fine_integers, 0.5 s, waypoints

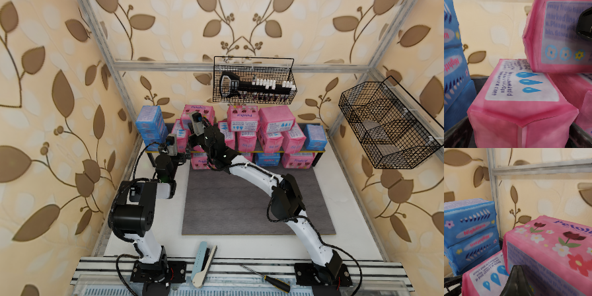R 497 216 290, 78 62 0, 62 -78 0, 0. L 481 277 200, 100 -10 2, -10 -100 0, 93. Camera -123 69 882, 64 1 -77, 1 -100 0
49689,21551,29017,-18354,-6394,-18269,0,48060,27721,19973,21500,-1080,21982,9280

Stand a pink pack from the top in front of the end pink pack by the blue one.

49837,21505,29043,-18370,-6380,-18279,0,48358,27585,19274,21813,-955,21736,9280
